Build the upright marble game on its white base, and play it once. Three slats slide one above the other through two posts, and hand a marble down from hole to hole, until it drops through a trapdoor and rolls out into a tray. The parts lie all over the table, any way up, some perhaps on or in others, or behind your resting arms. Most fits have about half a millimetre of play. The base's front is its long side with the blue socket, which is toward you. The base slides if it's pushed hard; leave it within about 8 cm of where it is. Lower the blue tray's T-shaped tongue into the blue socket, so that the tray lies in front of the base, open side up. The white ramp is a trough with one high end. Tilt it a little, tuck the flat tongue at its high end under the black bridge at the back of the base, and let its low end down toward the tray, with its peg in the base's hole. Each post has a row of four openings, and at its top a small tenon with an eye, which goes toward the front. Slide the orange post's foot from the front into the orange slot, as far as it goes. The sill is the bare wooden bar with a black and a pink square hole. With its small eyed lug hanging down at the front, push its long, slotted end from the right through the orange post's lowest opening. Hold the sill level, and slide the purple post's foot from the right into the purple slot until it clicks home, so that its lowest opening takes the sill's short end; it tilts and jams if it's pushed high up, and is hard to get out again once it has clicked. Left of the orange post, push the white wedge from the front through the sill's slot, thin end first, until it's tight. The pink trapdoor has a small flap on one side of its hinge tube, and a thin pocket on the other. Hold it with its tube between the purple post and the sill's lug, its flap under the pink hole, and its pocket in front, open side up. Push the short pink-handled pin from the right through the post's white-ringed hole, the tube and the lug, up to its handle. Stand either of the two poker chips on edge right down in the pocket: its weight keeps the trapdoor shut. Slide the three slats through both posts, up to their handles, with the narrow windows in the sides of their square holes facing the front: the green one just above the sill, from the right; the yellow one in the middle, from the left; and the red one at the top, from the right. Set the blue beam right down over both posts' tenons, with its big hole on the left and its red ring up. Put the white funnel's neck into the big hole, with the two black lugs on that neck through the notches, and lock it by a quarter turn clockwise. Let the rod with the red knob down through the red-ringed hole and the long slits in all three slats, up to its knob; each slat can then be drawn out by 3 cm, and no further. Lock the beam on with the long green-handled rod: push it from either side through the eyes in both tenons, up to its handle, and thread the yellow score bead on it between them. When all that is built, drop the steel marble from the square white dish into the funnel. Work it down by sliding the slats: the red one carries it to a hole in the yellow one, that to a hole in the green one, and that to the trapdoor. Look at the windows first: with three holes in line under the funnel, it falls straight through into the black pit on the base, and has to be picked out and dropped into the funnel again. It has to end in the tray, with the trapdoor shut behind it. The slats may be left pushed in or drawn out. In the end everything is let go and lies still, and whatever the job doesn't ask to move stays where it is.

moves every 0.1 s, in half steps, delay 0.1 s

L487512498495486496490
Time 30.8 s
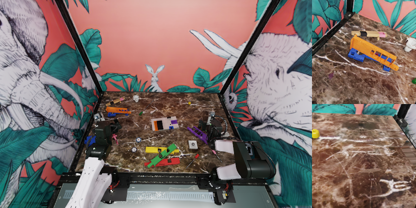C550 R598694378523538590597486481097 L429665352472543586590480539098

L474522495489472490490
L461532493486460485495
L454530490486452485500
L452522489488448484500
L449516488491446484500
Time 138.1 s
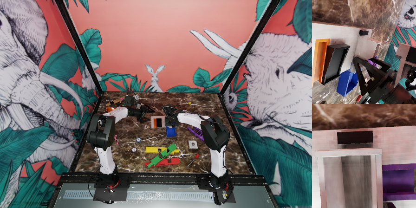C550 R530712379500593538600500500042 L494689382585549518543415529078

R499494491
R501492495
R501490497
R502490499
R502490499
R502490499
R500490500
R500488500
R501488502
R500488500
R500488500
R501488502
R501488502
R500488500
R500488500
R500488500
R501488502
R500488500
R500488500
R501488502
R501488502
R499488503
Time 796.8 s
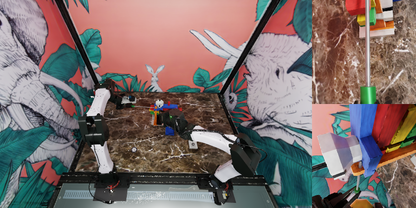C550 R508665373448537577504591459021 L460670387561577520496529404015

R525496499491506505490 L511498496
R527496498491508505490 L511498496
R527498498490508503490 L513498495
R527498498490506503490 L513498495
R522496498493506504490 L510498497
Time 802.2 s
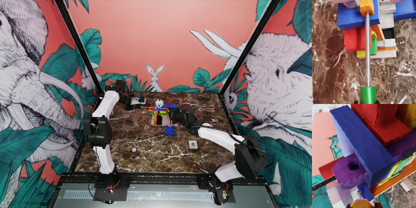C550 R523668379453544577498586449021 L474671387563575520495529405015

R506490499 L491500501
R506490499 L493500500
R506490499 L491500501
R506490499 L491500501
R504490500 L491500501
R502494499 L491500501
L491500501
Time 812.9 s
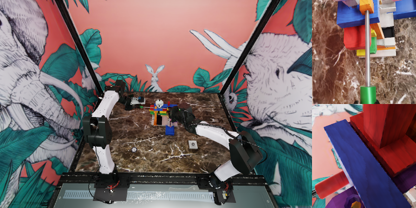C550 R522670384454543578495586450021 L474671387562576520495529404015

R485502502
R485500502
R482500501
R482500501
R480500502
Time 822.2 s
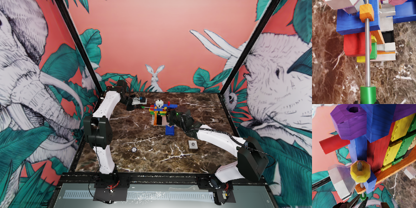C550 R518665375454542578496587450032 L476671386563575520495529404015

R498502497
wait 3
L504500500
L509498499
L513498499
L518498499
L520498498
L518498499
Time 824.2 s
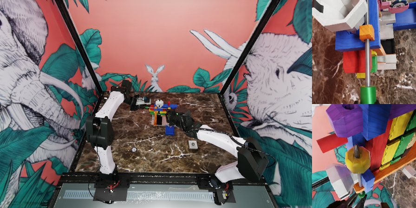C550 R518666374454543577496586450032 L483671386563575519494529404015

L520500498
L518500499
L518500499
L518500499
L518500499
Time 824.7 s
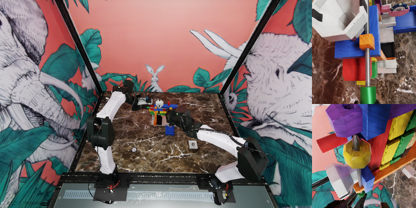C550 R518666374454543577496586450032 L485671386563576519494529404015

L518500499
L518500499501500497490
L520500498
L520500498
L520500498
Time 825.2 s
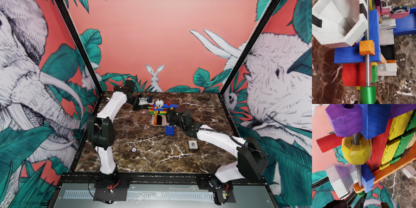C550 R518666374454543577496586450032 L487671386562576519495529404015

L518500499
L515500498
L515500498
L515500498
L515500498
L515500498
L513500499
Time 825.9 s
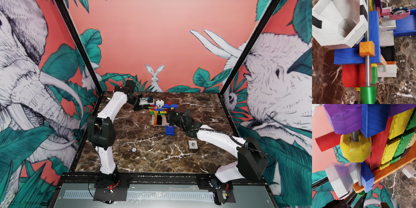C550 R518666374454543577496586450032 L488671386562576519495528404015

L509500499
L500500500500500500490
L500500500
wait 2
L500500500500500500508
L502498499
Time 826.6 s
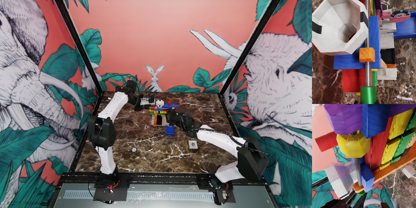C550 R518666374454543577496586450032 L489671385563575519495528404015

L503498498501502497500
L505496497
L510496497
L513496495500504496500
L516494495500504496500
L516494495501504495500
L519494496501504495500
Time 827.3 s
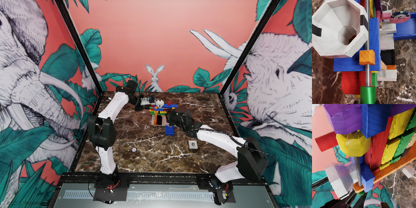C550 R518666374454543577496586450032 L490671385563575519495528404015

L519494496501506495500
L519494496500504496500
L519494496500504496500
L520494498500504496500
L520494498500504496500
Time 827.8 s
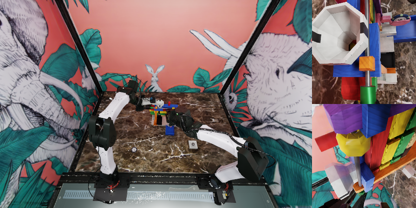C550 R518666374454543577496586450032 L492671385563575519495528404015

L520494498501504495500
L522494498501504495500
L522494498502504496500
L525494499502506496500
L525494499502506496500
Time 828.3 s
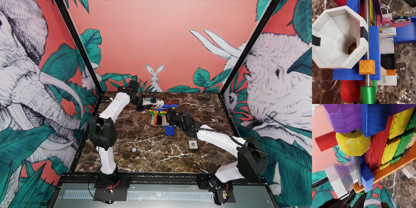C550 R518666374454543577496586450032 L492671385563575519496528404015

L522494498502506496500
L521494500502506496500
L518494499502506496500
L518494499501506495500
L516494500501504495500
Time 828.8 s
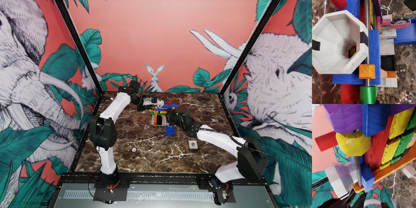C550 R518666374454543577496586450032 L494671385563575519496528404015

L516494500501504495500
L515494498500504496500
L515494498500504496500
L513494499500504496500
L513494499501506497500
L513494499502506496500
L509496499501504497515
L503498501502502499515
L494502501500500500510
L484504500
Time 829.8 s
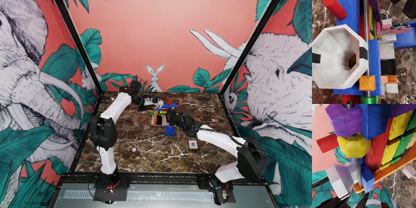C550 R518666374454543577496586450032 L496670385565574519494529405029

L481506499498496504500
L485506497496498505500
L483506498496498505500
L483506498496496505500
L483506498496496505500
L483506498496496505500
L481506499496496505500
L481506499496496505500
L485506497496498505500
L486506496496498505500
L486506496496498505500
L485506497
L485506497
L485506497
L485506497
L485506497
L487504498
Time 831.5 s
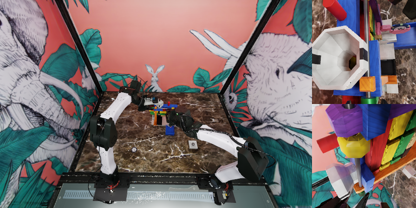C550 R518666374454543577496586450032 L495670385564574519494529404030

L491504501
L494502501
L495502503
L495500503
L496500505
L498500504
L498502504
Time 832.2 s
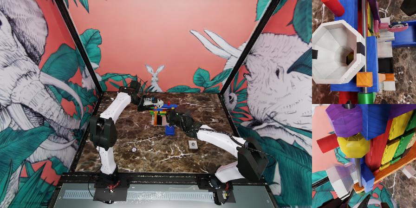C550 R518666374454543577496586450032 L495670384564575518495527404030

L497502502
L497502502
L498504504
R494510474508504493468 L483486498
R486522448514506485468 L468470493
R483526436517508481489 L460460491
R489516462519512482500 L473460497502500496500
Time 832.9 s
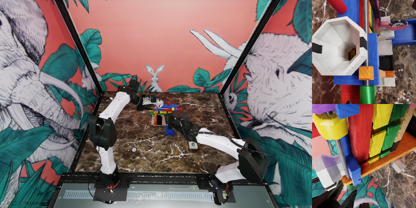C550 R515669367454544577501587451000 L492669385563575518496527404030

R499504494521516485500 L493464500502502492500
R500504507520516486500 L506464503502502487500
R497516506517514485500 L514466508501502486500
R492530502515512482500 L514470512498502485500
R490534499515510482500 L514478515495500484500
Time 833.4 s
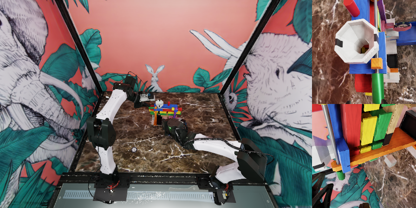C550 R512671362461540583506591459000 L490662386566572521497530405030

R488532503515510482500 L515500517493498483500
R488528507515512482500 L514516515492498482500
R487528510514512485500 L514522520493498481500
R486526508514512485500 L516528523493498481500
R484522509514510485500 L516532528493498481500
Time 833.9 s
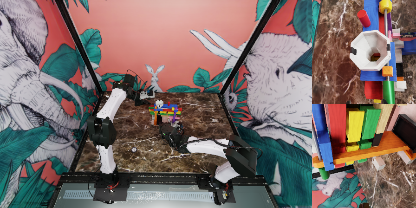C550 R509678361467538586514592464000 L491660389572567521501530405030

R482520508516510484500 L518530527495498480500
R480520514517510485500 L514530520495500484470
R478518518517510485500 L513530513497500488470
R475514521516510488500 L512530509498500492489
R474510522516510488500 L510532506498500492500
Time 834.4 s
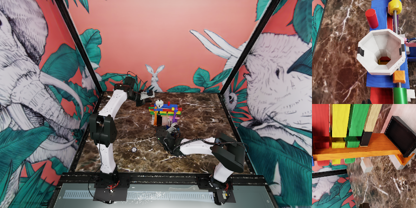C550 R505686361473536589522592469000 L493664393576561521504528404000

R473512521516510488500 L511530503499500494500
R474516520518510487500 L511530503499500494500
R477522528515510486500 L512524500
R476524535515510486500 L512518500
R483514531513508490500 L512512500
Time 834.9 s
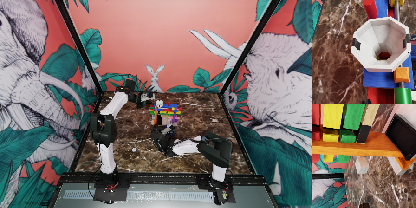C550 R500691364479532592528592475000 L493670393576561521505527404000

R486512531512508493500 L509508499
R490510531512508493500 L510508497
R489514532509508492500 L510512494
R492514526508508493500 L510510494
R498510524506508494500 L510502497
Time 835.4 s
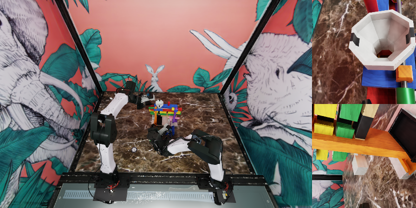C550 R496694367481528594532592479000 L493672393576561522506527404000

R502508527506506494500 L510498497
R504510530504506495500 L510498494
R506514534504506495500 L509498495
R503514533502506496500 L509500495
R502512527502504496500 L510500494
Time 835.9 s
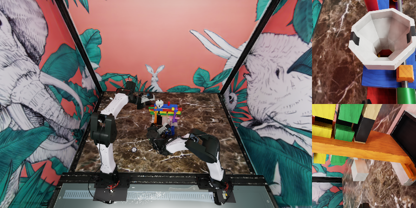C550 R496695370482526595532593480000 L493672394576561522506527404000

R500510521 L510500494
R500510516 L510500494
R499510514 L510500494
R499512514 L510500494
R499512514 L509498495
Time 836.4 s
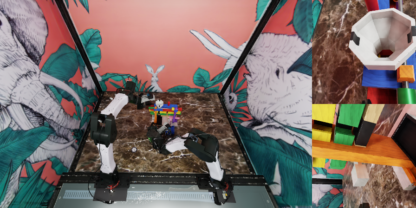C550 R496695371483526595532593481000 L494672394577560522506527404000

R499512514 L509498495
R499510514 L509498495
R501512513 L509498495
R502510511 L508498493
R501506509 L508498493
R501506509 L506498494
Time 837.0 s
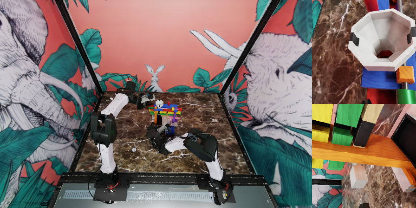C550 R496695372483526595533593481000 L494672393577560522506527404000

R501506509 L505496497
R501506509 L505496497
R501506509 L505496497
R501506506 L505496497
R502506503 L502496496
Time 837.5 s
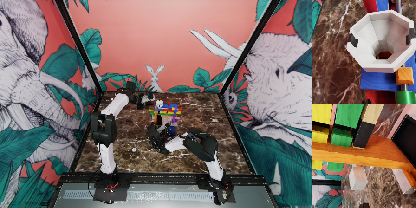C550 R496696372484526595533592481000 L494672393577560521506527404000

L502496496
L502496496
L502496496
L502496496
L502496496
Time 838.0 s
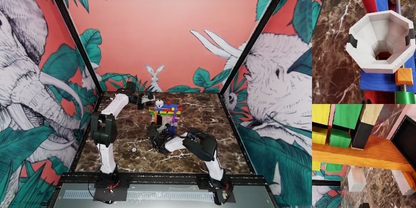C550 R496696373484526595533592481000 L494672393577560521506527404000

L503494498
L502494499
L502494499
L502494499
R501500502 L505502497
L508508498
R500500504 L505514497
R500500504 L501514497498500501500
R500498504 L498518497496498505500
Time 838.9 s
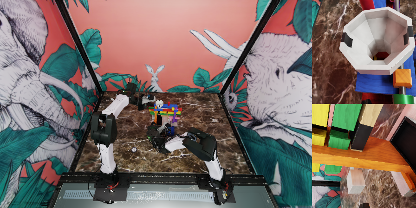C550 R496697373485526595533592480000 L495674393578559521506527404000

R498498504 L494526494492498507500
R498498504 L491532493489496509500
R498496504 L490540492487496510500
R499496505 L489546490485496511500
R499496505 L487554489483494515500
R499496505 L486560488481494516500
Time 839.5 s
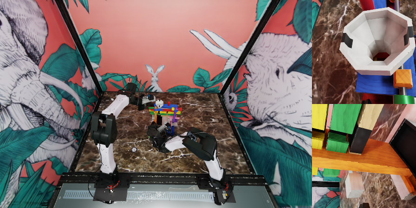C550 R497697374485526595534592480000 L495674393578559521506527404000

R498496504 L483568487478494518500
R498496504 L482574485476492519500
R496496505 L480580486474492520500
R497496506 L479586484473492521500
R497496506 L476594484472490523500
R499498505 L475598482470490524500
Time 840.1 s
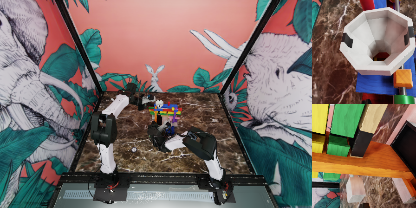C550 R497697375485526595534592480000 L495674393578559521506526404000

R498498504 L474604480469490525500
R497498502 L474606480467490526500
R497496502 L473612478465490527500
R498496504 L472618477463490528500
R499496503 L471620478463490528500
L471620478463490528500
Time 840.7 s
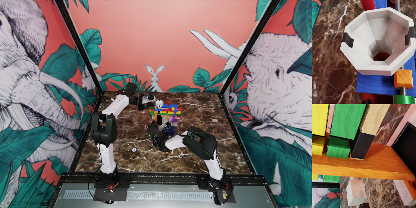C550 R497696376484526595534592480000 L495674393578559521506526404000

L471620478463490528500
L471620478463490528500
L471620478463490528500
L471620478463490528500
L471620478463490528500
L471620478463490528500
L471620478463490528500
R499498503 L471620478463490528500
R500498507 L471620478463490528500
R499496510 L471620478463490528500
R500498512 L471620478463490528500
R500500512 L471620478463490528500
R502504511 L471620478463490528500
